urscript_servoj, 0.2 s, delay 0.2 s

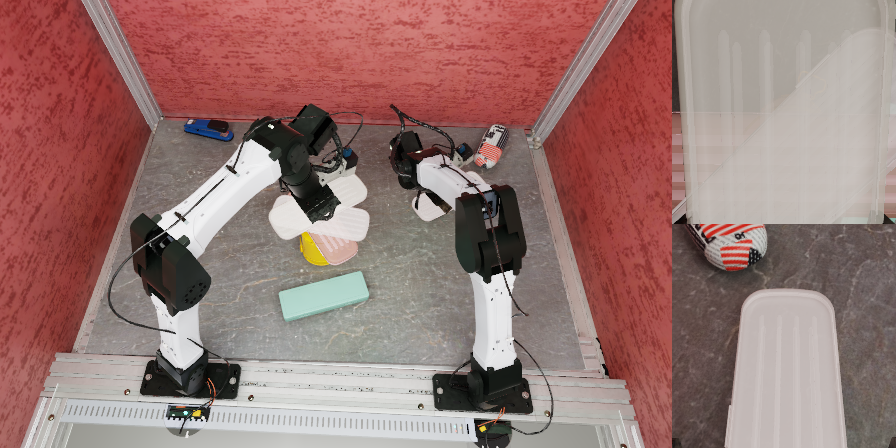R joints 18 129 99 -46 48 69, 487 -269 68, 39 -65 -65, -85 -53 2, 94. L joints -35 108 111 -76 5 20, 329 52 202, 17 -24 -96, -82 -57 0, 76. Camera -139 2 916, 51 1 -86, 4 -100 1
servoj([0.3228, 2.2525, 1.7298, -0.8011, 0.8464, 1.2111]) # right
rq_move(3) # right
servoj([-0.6092, 1.8885, 1.9357, -1.3277, 0.0918, 0.3544]) # left
rq_move(51) # left

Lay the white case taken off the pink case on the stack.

servoj([0.2784, 2.2922, 1.6934, -0.6892, 0.8291, 1.1663]) # right
rq_move(0) # right
servoj([-0.6146, 1.8615, 1.8325, -1.2528, 0.0886, 0.3405]) # left
rq_move(87) # left
